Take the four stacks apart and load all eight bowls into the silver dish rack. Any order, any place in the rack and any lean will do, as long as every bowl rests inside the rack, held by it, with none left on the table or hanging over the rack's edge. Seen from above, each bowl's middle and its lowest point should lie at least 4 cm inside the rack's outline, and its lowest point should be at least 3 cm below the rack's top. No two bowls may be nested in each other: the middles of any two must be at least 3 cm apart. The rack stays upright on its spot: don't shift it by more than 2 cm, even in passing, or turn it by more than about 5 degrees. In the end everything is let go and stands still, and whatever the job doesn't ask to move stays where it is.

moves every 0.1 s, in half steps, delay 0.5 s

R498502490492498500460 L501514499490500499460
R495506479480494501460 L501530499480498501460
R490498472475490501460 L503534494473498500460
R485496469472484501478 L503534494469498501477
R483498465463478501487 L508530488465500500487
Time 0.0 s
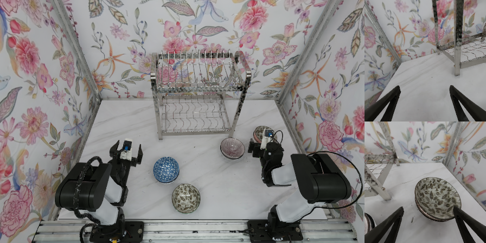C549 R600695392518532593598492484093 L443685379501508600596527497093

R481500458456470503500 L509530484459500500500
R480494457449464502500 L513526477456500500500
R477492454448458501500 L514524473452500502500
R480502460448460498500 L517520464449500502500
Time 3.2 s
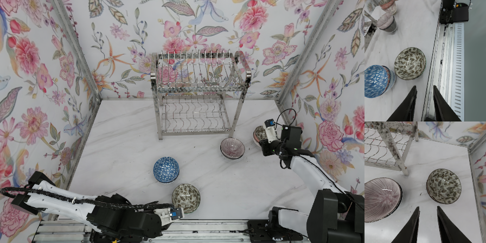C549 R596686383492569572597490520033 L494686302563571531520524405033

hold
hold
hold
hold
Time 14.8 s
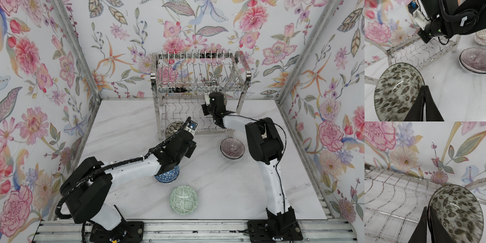C549 R537689453486542590595479525006 L510675382530548582587521456005

L500504497
L500504497
L500504497
L500504497
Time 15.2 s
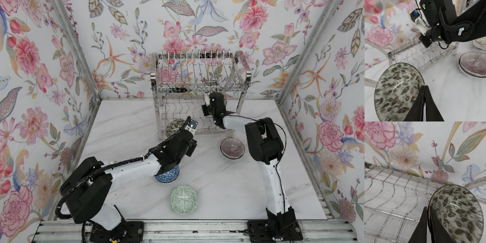C549 R537690452486542590595479525006 L511673382531546583587521456005

L500504497
L500504497
L500504497
R500498500500500500528 L500504497
R500498500500500500528 L500504497
R500498500500500500520 L499504499
L499504499
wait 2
R502480489500498500500 L504492531510500495496
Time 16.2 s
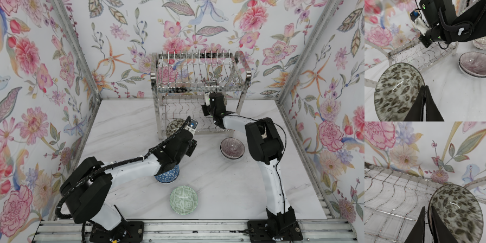C549 R537690453486542590595479525032 L511673382532546583587521455005

R503458479501498501500 L510482563519500491496
R501444457507494504500 L507482604528496488496
R498436441513492507500 L507488629532494489496
R495456414516486509500 L503488641532492489496
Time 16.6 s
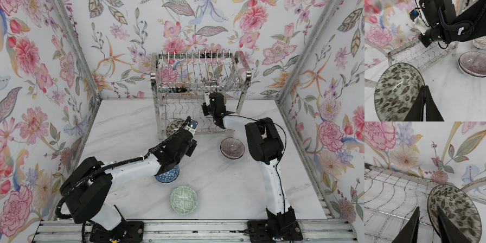C549 R537690453486542590595479524032 L511674382532546583587521455005

R489476397519482509500 L503476647535490489496
R494508359504476504500 L499476646531486490496
R503524334493472502500 L495486645527484492496
R522532314479470497500 L484512638508482497496
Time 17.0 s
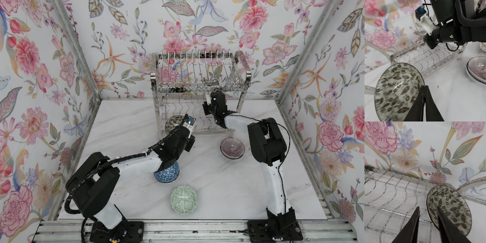C549 R539684448486540590595479524032 L508677394529541587589523460005

R535534306469470493500 L476536633494478500496
R541538302459468489500 L471538620482476502496
R550552293448466485500 L470540606469474504496
R557558288443466483500 L479530582469478501496
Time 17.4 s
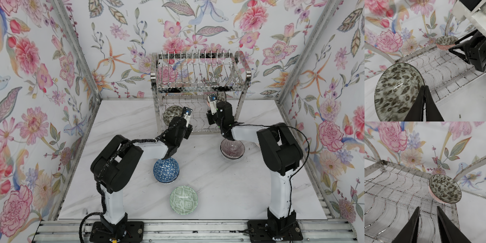C549 R541687427479541589593480531032 L505681416522532592592525470005

R562564282440466480500 L486524563470482500496
R561556301445470480500 L495526544482486499496
R558550316451472482500 L500530538490490499496
R542534372467480486500 L501540523494492500496
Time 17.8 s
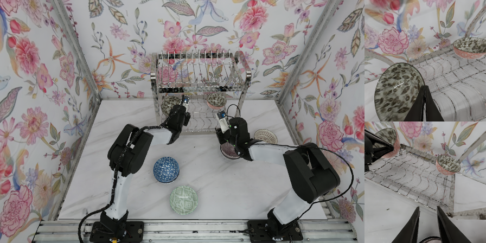C549 R548686397469552580587483545032 L501684437511535593595525479005

R528520420481488491500 L498544514497494500496
R512530454484492494500 L496528510
R506536470486494495500 L496514510
R503538479484496496500 L496506510503494497496
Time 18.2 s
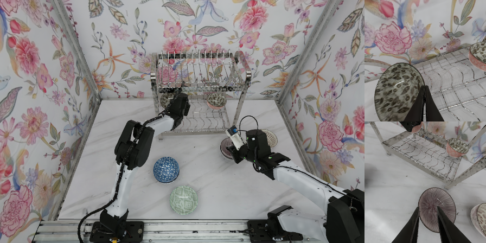C549 R558683371463564567580485558032 L500684447506541591596522483005

R502538480484496496500 L498504509503494497496
R503536481486496498500 L498506509503494497496
R502534483486496498500 L498506509503494497496
R502532486489498498500 L498504509
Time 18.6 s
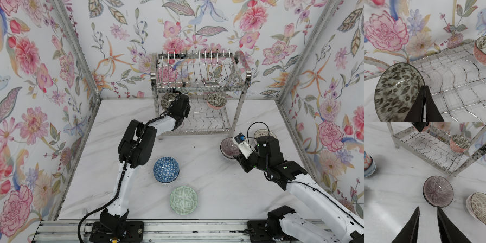C549 R561681364463566565578484561032 L500689447506544590596523483005

R500524489491498498500 L499500507
R498512493 L500492506
R497504497 L500488506
L502490504
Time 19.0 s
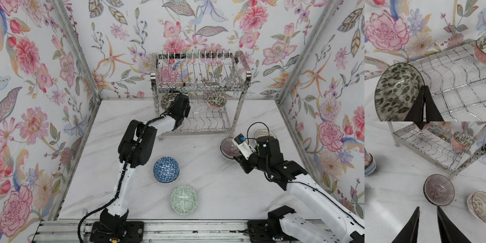C549 R561683363463568563577485562032 L500689448505543590596522484005

L501494501
hold
hold
hold
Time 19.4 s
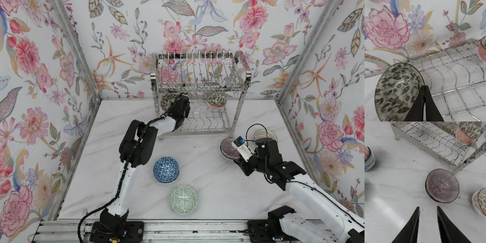C549 R561686361463571560577487563032 L500690448504543590597522486005

L501502499499502501528
L501502499499502501528
L500504497497502500521
L500512494494502503500
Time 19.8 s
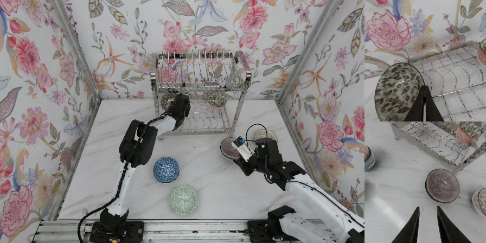C549 R561686361463571560577487563032 L500689449504542591597521486005

L498516493493502502500
L498516493493502502500
L498516493493502502500
R486492530507502504500 L499490483496502502500
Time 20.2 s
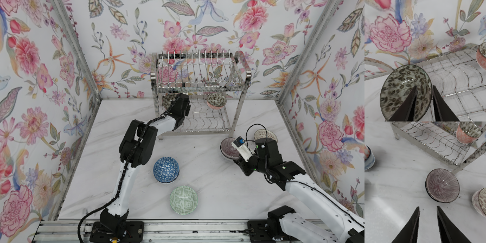C549 R561686361463571560577487563032 L500687449504540592597521487031

R473486559514504505500 L500464473500504500500
R458500578514504505500 L507448454510508498500
R447510587512504505500 L515430440520514496500
R454512577509502505500 L521434418528522493500
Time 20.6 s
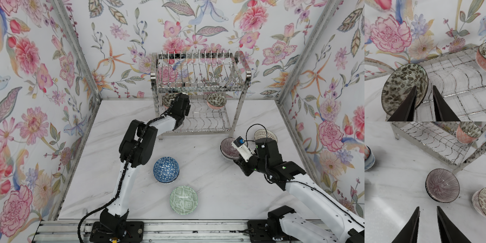C549 R561686361463571560577487563032 L500688449504540591597521487032

R459504568510502507500 L529444407532528492500
R470498554510502507500 L532472371524534492500
R475500542507500504500 L532486350517540494500
R484494529506500503500 L524498326500542497500
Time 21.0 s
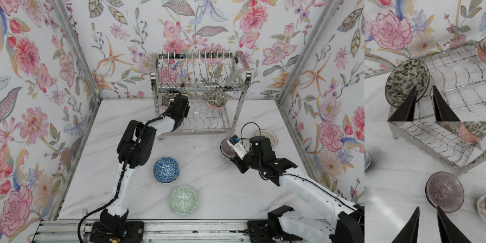C549 R557693367464573558576487563032 L497687444504542591596522486032

R489488520 L519504317490544502500
R491480516506500503500 L515502315483544504500
R492480514 L511510311479542505500
R492480514 L505524309474542511500
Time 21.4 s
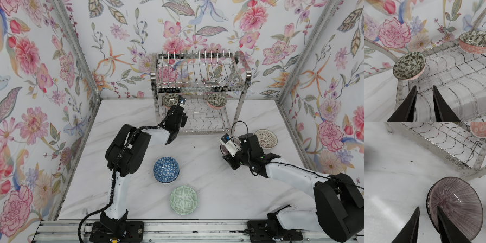C549 R553699373464574557576488564032 L498689424515538591594524475032

R492480514 L498538305469542515500
R493480513 L488546307468538520500
R493484510 L477550307470534524500
R495492506 L470552312470532527500
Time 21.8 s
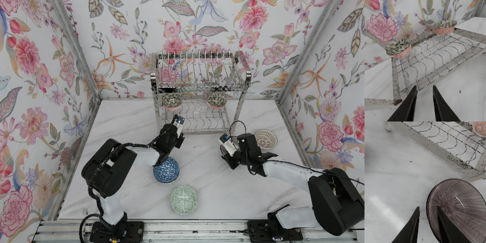C549 R552700374464574557576488564032 L498689395532544584586523455032

R497496503 L463556316472528531500
L460552325476526529500
L456550332480522531500
L460538343484518526500
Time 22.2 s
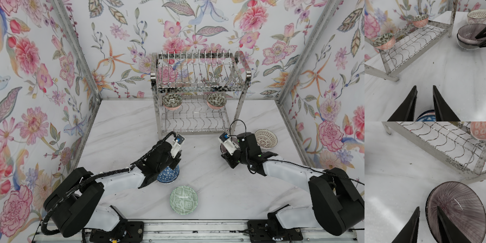C549 R552698375463573558576487564032 L498689366545553572575522437032

L466530351490516523500
L471532370491516522500
L477530386494514521500
L487516420496510513500
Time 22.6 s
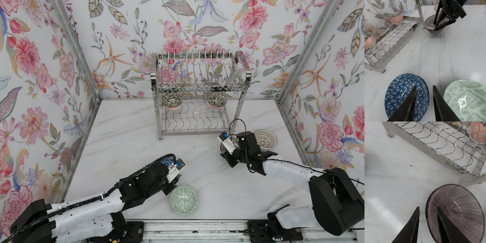C549 R551697376463572558576487564032 L498688337556560557557522421032

L496508439498510509500
L495506473
L494502495
L495502506503494503500
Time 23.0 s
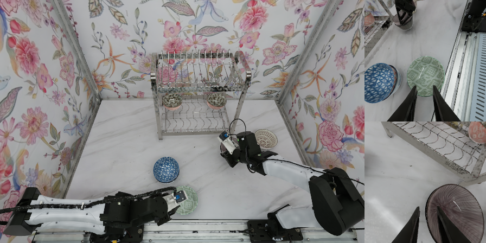C549 R551697376463572559576487564032 L498691310562567540536521409032

L493500507503494503500
L495502506503494503500
L495502506503494503500
L496502504
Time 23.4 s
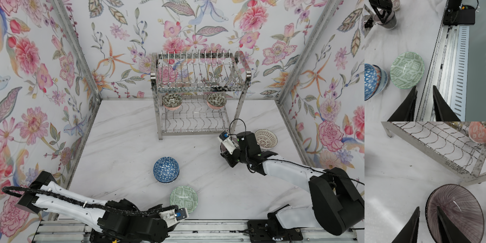C549 R551697376463572559576487564032 L499692302563570534529520406032

L496500504
hold
hold
hold
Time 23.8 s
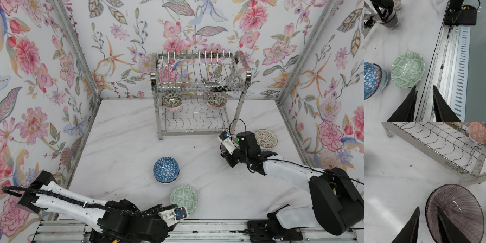C549 R551697376463572559576487564032 L498692303562570536531520407032

hold
hold
R501500499500500500468 L528506499498506493500
R501502499500500500468 L557512498495512487500
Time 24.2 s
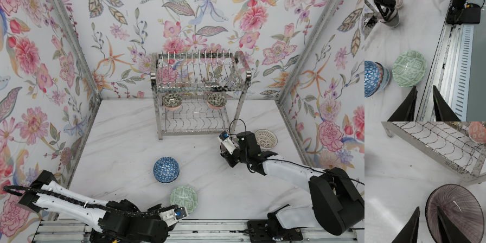C549 R551697376463572559576487564032 L498692303561570537532521408032

R501500499500502500487 L575526507497512486500
L578544515497512489500
L569546517498510493500
L562538516500510492500
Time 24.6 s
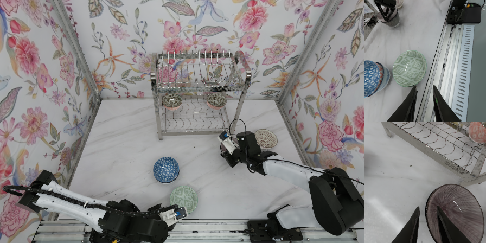C549 R551697376463572559576487564014 L498692303561570537532521408032

L541534511498508496500
L522536509499504501500
L509530502
L503522497497506500500
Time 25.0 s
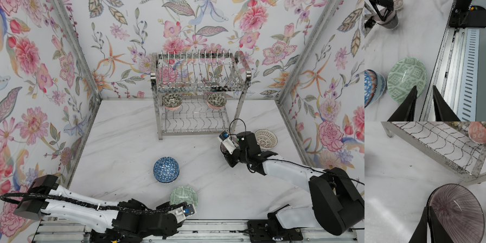C549 R551697376463572559576487564005 L507698308561569538533521408032

L501512496497506497500
L498512496496506499500
L497514494497506500500
L495514493497506500500
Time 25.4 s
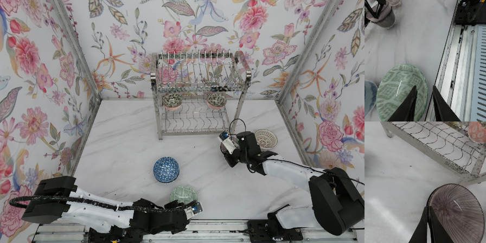C549 R551697376463572559577487563005 L511703310559570539533523408032

L497512494
L498506496
hold
hold
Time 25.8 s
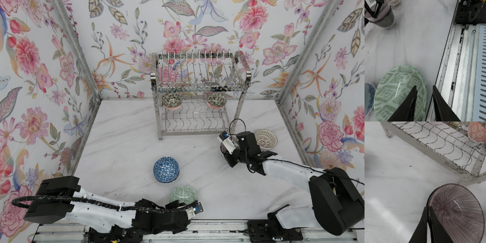C549 R551697376464572559577487563005 L512703310560570539533522408032

hold
hold
hold
hold
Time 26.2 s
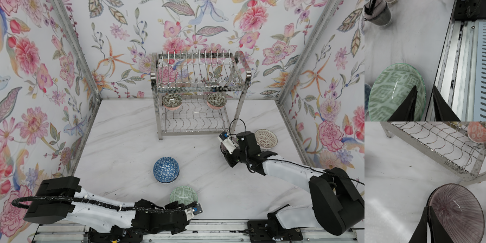C549 R551697376464572559577487563005 L511705310561570537531522407032

hold
R499464507504498501497 L499500501500498500468
R495424514510498501497 L499500501500498500468
R495402517511500502497 L499500501500498500487
R490384526516502504497 L499500501500500500494
R478380539523504508497 L499502501499500501494
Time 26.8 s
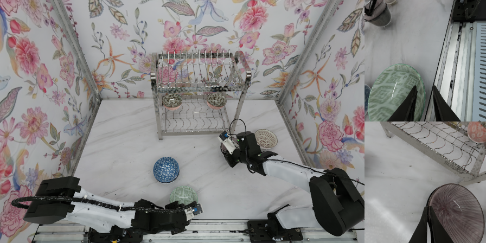C549 R551697376464572559577487563005 L512704310561570536531521407032

R468382547529508510497 L499502501499500501494
R437388554539508517497
R410386559549510523497
R379400557553508528497
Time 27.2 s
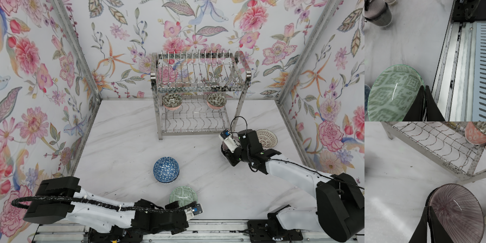C549 R552689376464572560577487562005 L512704310562570536530521407007

R362412558555508532497
R383434547544504527497
R412450536532500519497
R451442536525502517497
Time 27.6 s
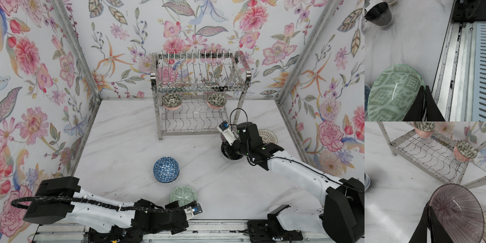C549 R545679378463565567578483560005 L512704310562570536531521407007

R470438535523504516497
R476434535522504518497
R477434533520504516497
R477438531519502515497
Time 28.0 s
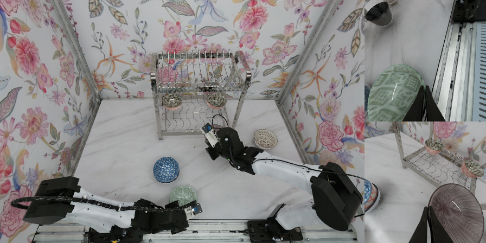C549 R527680379458556571576479561005 L512704310562570536531521407007

R479440529519502515497
R481444526518502513497
R485460519513502509497
R492478512509500505497
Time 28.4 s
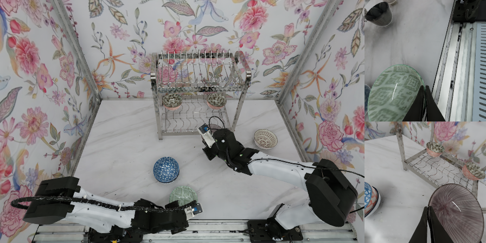C549 R526680380458554573577479560005 L512704310562570536531521407007

R496492504
hold
hold
R500504497
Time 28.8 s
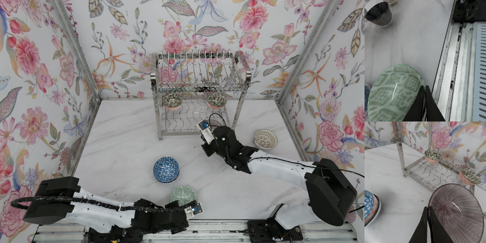C549 R524673383456547577579479558005 L512704310562570536531521407007

R501506496
R503506497
R503506497
R503506497
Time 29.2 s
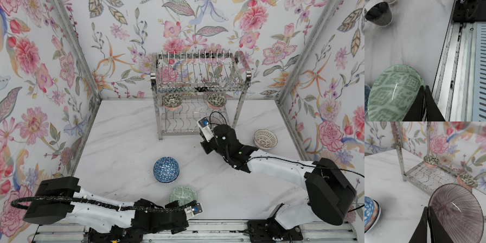C549 R523672384456544578579479557005 L512704310562570536531521407007

R501506496
R500506497
R501506499
R480494528509494505497
R459480560518490513497
R440482600525486517497
R433472629531488520497
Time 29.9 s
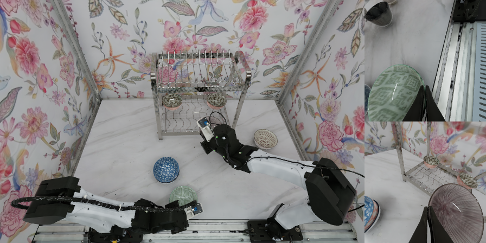C549 R523672384456544578579479557005 L512704310561570536531521407007

R434468646532490521497
R434470646532490521497
R442492642519492515497
R453516639506496508497
R472526640493502499497
